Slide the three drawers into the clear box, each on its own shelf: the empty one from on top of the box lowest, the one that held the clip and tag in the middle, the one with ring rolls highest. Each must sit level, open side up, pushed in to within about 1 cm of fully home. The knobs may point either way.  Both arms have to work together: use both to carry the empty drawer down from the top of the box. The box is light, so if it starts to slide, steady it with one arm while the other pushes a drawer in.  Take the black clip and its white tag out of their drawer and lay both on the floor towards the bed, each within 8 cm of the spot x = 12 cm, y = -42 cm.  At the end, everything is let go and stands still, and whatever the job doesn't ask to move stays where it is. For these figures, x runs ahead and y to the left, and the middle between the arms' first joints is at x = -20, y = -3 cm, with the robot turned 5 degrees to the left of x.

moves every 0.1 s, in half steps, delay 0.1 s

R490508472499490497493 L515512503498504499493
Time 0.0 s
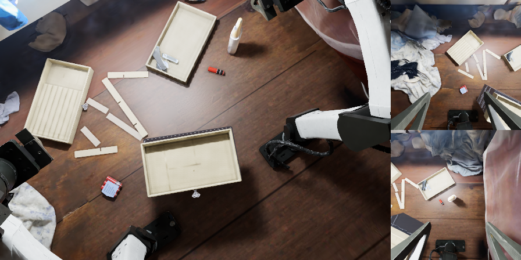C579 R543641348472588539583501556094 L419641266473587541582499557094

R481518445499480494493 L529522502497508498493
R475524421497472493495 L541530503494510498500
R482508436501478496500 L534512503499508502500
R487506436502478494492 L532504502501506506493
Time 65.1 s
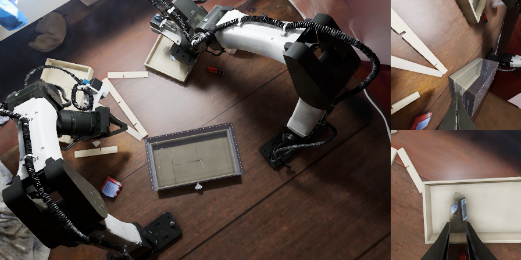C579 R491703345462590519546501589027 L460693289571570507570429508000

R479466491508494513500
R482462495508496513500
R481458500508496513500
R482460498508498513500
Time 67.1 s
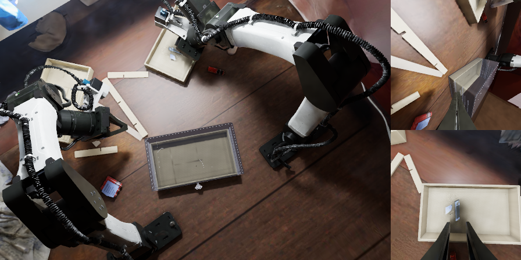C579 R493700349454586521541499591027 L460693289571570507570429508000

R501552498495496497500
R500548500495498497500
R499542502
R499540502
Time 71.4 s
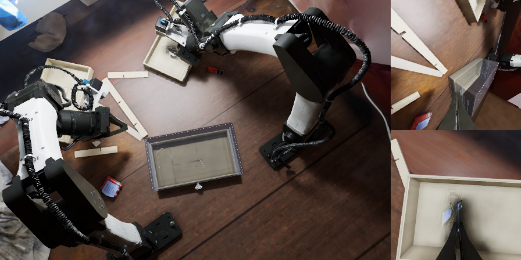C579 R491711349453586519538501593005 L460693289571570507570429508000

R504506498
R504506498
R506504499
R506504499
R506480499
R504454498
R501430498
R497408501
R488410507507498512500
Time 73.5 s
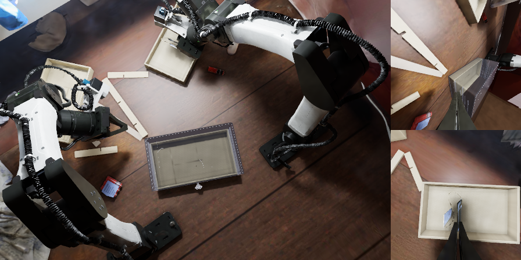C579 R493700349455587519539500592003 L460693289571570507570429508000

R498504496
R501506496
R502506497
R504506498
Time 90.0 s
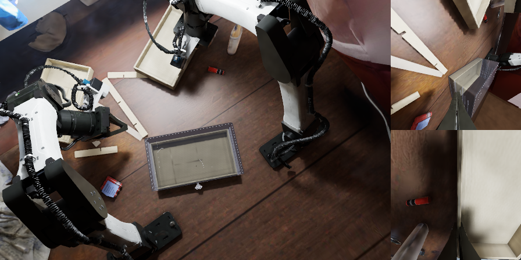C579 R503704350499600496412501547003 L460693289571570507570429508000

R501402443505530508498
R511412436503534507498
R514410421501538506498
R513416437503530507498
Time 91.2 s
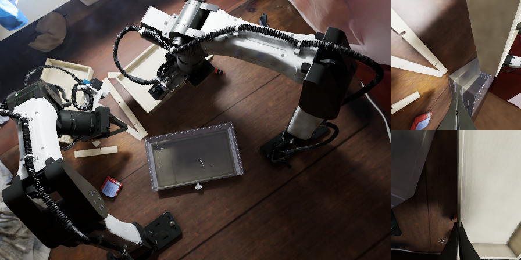C579 R499685320495600499432498573003 L460693289571570507570429508000

R538442434502534504498
R544448433502532504498
R546450422503530502498
R539452444504524505498
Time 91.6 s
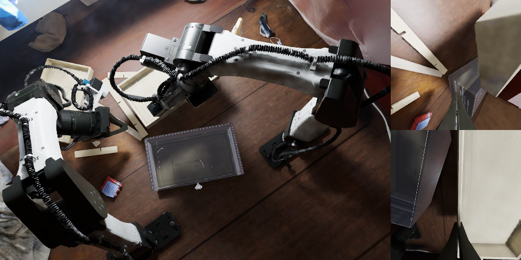C579 R502682305497600499442499581003 L460693289571570507570429508000

R538456446504526505498
R542462444504526505498
R546464430504528505498
R540462442504522505498
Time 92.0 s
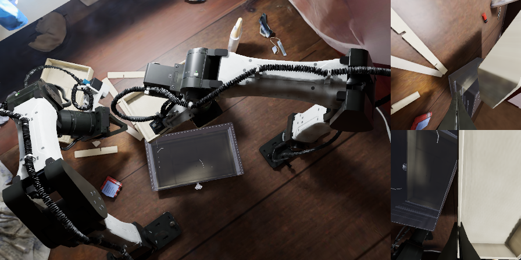C579 R505681293498600499447500585003 L460693289571570507570429508000

R539462447503526507498
R538466446503528507498
R542468432503528507498
R536466449503524507498
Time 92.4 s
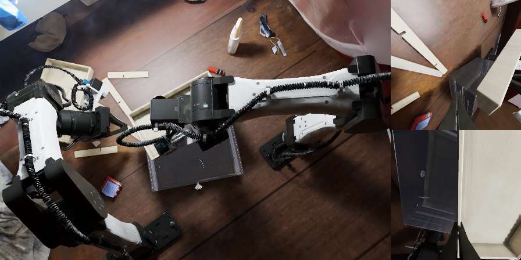C579 R508681281498600499452500588003 L460693289571570507570429508000

R535466454503526507498
R534468451503530507498
R539468437503528507498
R535466454503524507498
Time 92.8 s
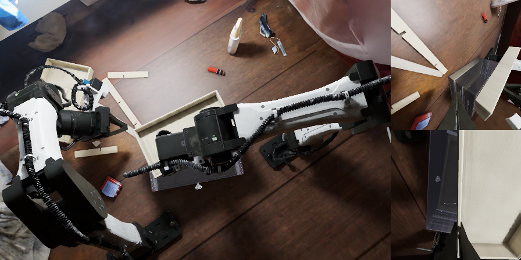C579 R511681269499600499457500590003 L460693289571570507570429508000

R532466459500528507498
R532468454500530507498
R534468441500530507498
R527468455500524507498
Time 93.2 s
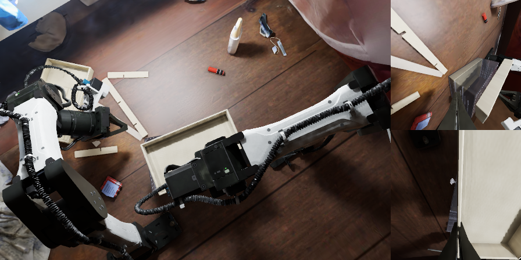C579 R515681259499600499462500593003 L460693289571570507570429508000

R520468455500528507498 L521504504494504498500
R517470449500528507498 L543508507489508495500
R516470432500528507498 L563512510484512495500
R509468449500524507498 L552512508486510493500
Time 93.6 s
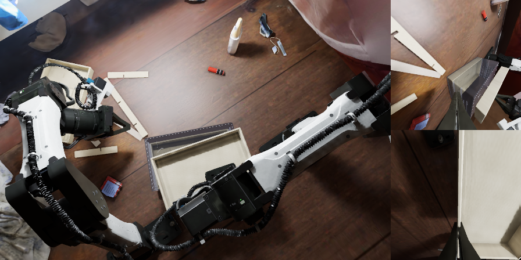C579 R521681246500600500469500595003 L463694289571570503570429507000

R504466450497526508498 L551512509484506492500
R503466445497526508498 L554512512484506492500
R507466428495526508498 L566510517482508491500
R506464418493520507498 L580512516480510490500
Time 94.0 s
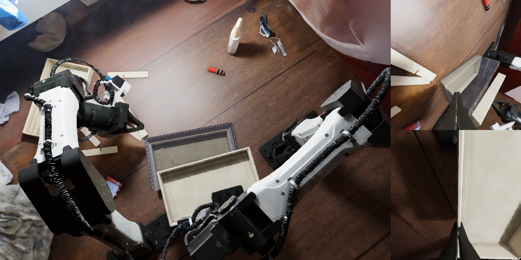C579 R523682235500600501475499597003 L472696290572569494569428507000

R500462419488518507498 L582512518477510487500
R495462430487516506498 L571510513479506489500
R491470437481514504498 L571514508480506490500
R488478437477512502498 L575514501480504490500
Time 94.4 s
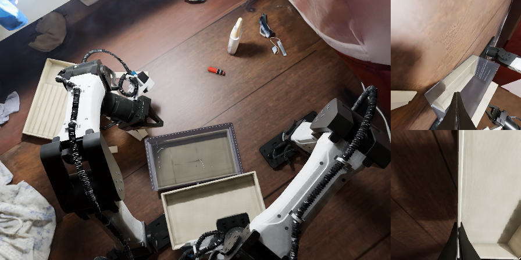C579 R524682224500600499478500597003 L483698292573566483567426506000

R480496458471510500498 L578518498480504490500
R473506473467508503498 L574522500482504491500
R474506488470508502498 L557522504488500492500
R474502500472506503498 L537518502492498495500
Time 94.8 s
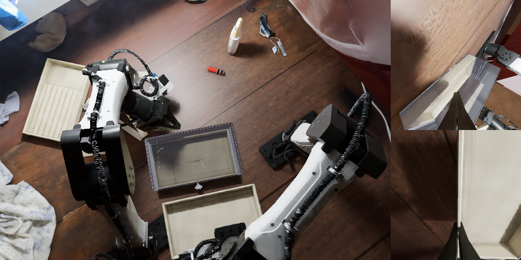C579 R524687217503600491481509598003 L495701290575561472565425510000

R472486496470502506498 L521514501496496495500
R473480497468500508498 L515512495497496498500
R476470496470500509498 L513514492
R480460494473500511498 L513512492
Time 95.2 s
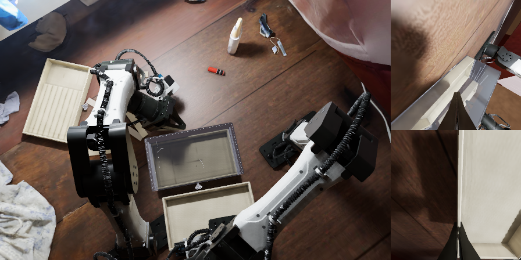C579 R522695219506599486484515598003 L497702290575560472564424511000

R480456494475500512498 L513506494
R481458497476500511498 L513504494
R479460503477500509498 L512504493
R480462506479502510498 L513502492
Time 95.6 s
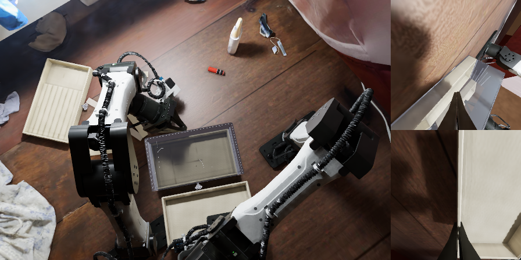C579 R521696219506598481484519597003 L498703289575560471565425512000

R482460502479500510498 L512498496
R485454497481500511498 L511496498
R484450495483500511498 L512494500
R486448496485500512498 L510494499
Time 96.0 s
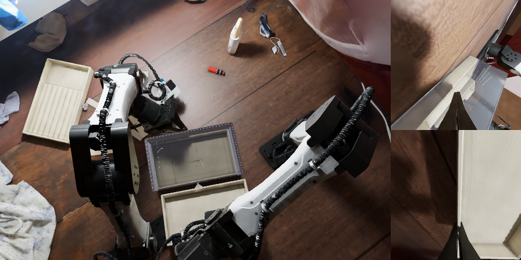C579 R520698220507597478484523596003 L498704288575559471565425513000

R488448497485502512498 L510494499
R488448497485502512498 L510494499
R488454497486502510498 L507492500
R491468496491500506498 L506492502
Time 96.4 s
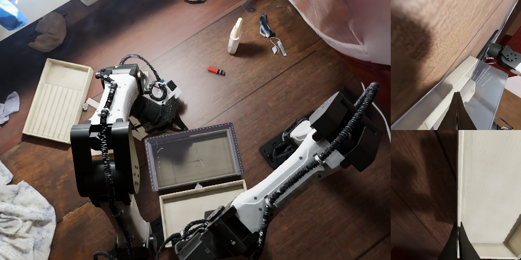C579 R519695220504597474484526595003 L499705287575559471564424513000

R495484497 L502492501
R496492495 L502494501
R496492495
R495492497
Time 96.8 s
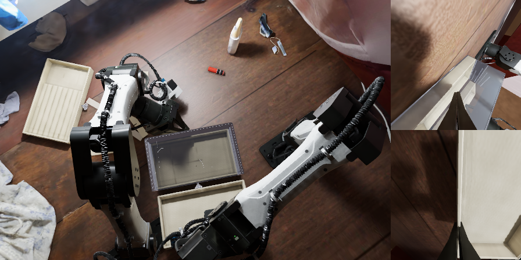C579 R519693220503596472483528595003 L500704288576559472564424513000

R497494498
hold
hold
hold
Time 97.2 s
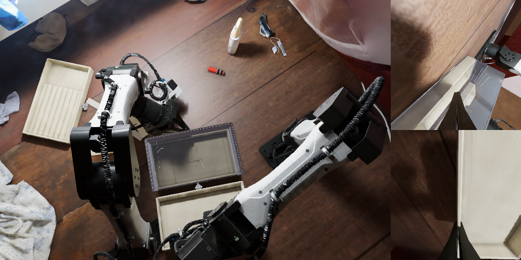C579 R518692219502596471483529594003 L500704288576559472564424513000

R498506506500504500498
R498510511500506500498
R497514515500508500498
R501518520500510500498
R503518521500508500498
R501516517500508500498
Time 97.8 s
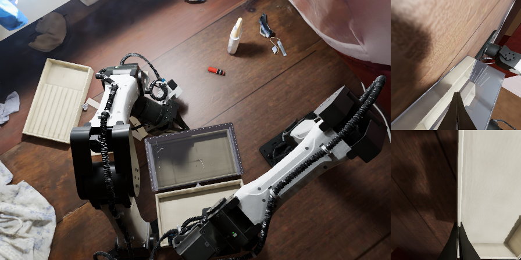C579 R517692221501596471485529595003 L500704288576559472564424513000

R498512513500506500498
R498512513500506500498
R498512511
R497512508
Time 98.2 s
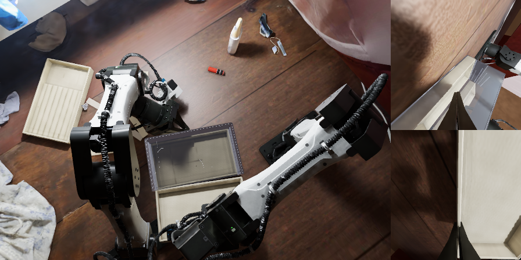C579 R516692223500596471487529595003 L500704288576559472564424513000

R495514504
R492514502
R494512501
R496512499
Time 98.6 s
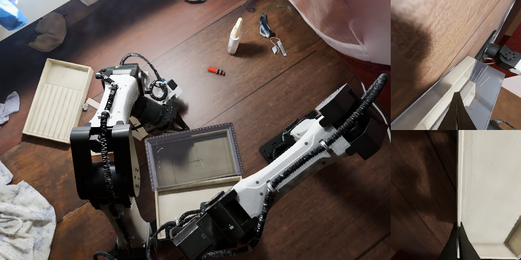C579 R516692224500596471488529595003 L500704288576559472564424513000

R499512502500498500498
R501512503500496500498
R504514505
R506514506503494499498
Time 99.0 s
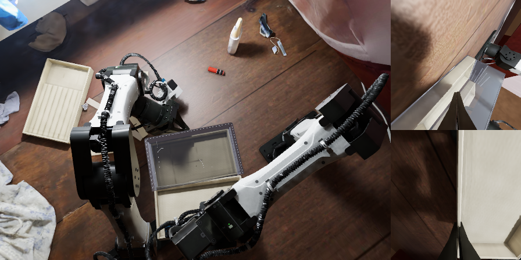C579 R515692224500596471488529595003 L500704288576559472564424513000

R506514509503492499498
R510514511503492499498
R508514510503492499498
R506514509500494500498
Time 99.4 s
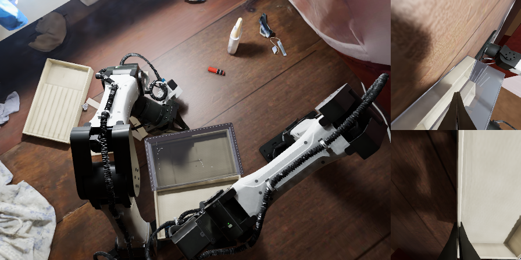C579 R515692224501596471486529595003 L500704288576559472564424513000

R507512507
R507512507
R508514505
R508512505
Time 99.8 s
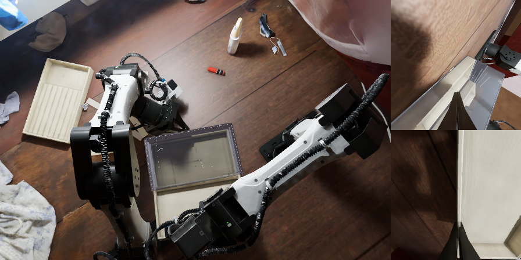C579 R515692225501596471485529595003 L500704288576559472564424513000

R505510503
R500504500
hold
hold
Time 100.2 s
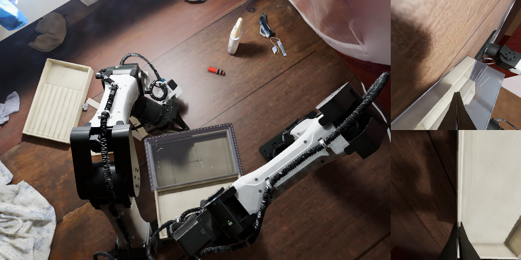C579 R516694225501596471483529594003 L500704288576559472564424513000

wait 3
R502496501
R503492499503502499498
R504492501504502501498
R504492501507502500498
R502498501513502502498
R502504501518502502498
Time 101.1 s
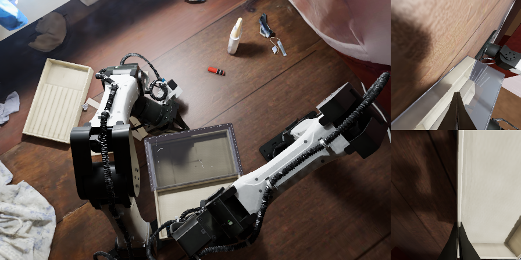C579 R516694225501596471484529594003 L500704288576559472564424513000

R499510497523502505498
R494518501528502504498
R492526505531504504498
R493532507534504503498
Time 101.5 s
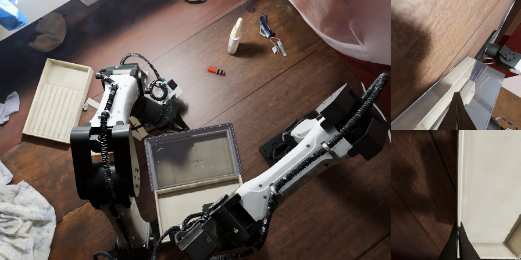C579 R517694224499597474482525595003 L500704288576559472564424513000

R495534511537506502498
R494530513536504504498
R492526516531504504498
R490522522529504502498
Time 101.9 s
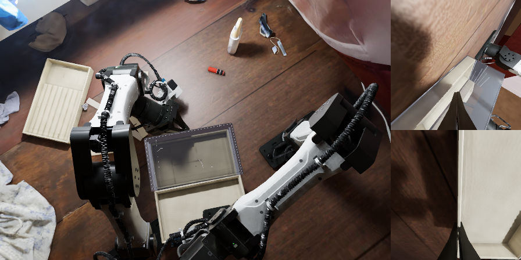C579 R517698223497599485481514597003 L500704288576559472564424513000

R492518526525504502498
R492516526523504501498
R495516530523502501498
R495518530522502500498
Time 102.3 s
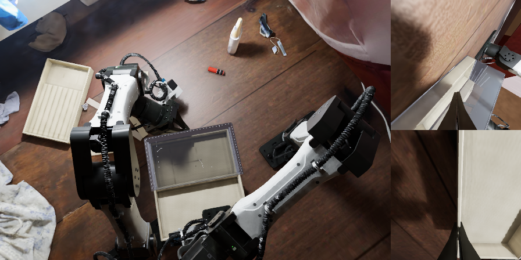C579 R516699224496599488483511598003 L500704288576559472564424513000

R495518530522502500498
R496518528522502500498
R499518528522500500498
R499518528522500500498
R499518528522500500498
R497516527520500499498
